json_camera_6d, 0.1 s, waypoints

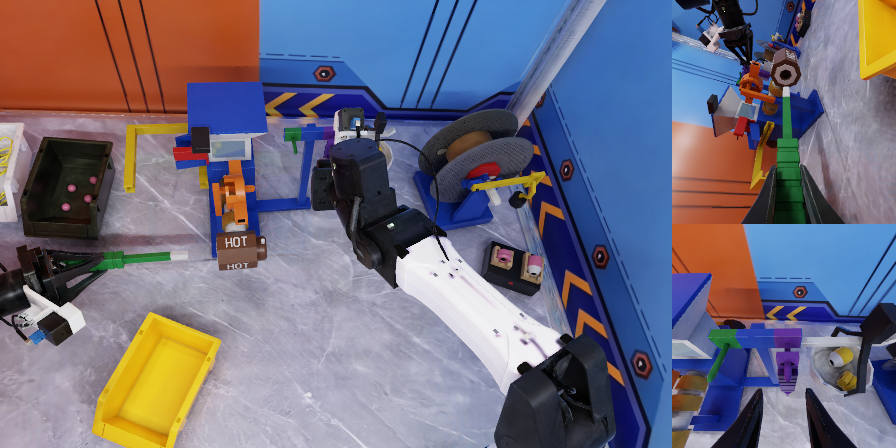R -2 -93 788, -22 -50 84, 97 -6 22, 37. L -360 61 754, 83 -30 47, -7 78 63, 20. Camera 847, 14 -50 -85
{"right": {"position": [-0.002, -0.093, 0.788], "rotation": [0.059, -0.863, -0.502, 0.973, -0.062, 0.221], "gripper": 0.037}, "left": {"position": [-0.360, 0.061, 0.754], "rotation": [0.554, 0.552, -0.623, -0.071, 0.777, 0.626], "gripper": 0.020}}

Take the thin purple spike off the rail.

{"right": {"position": [-0.004, -0.094, 0.802], "rotation": [0.062, -0.857, -0.512, 0.974, -0.060, 0.218], "gripper": 0.038}, "left": {"position": [-0.360, 0.061, 0.754], "rotation": [0.558, 0.547, -0.624, -0.072, 0.781, 0.621], "gripper": 0.006}}
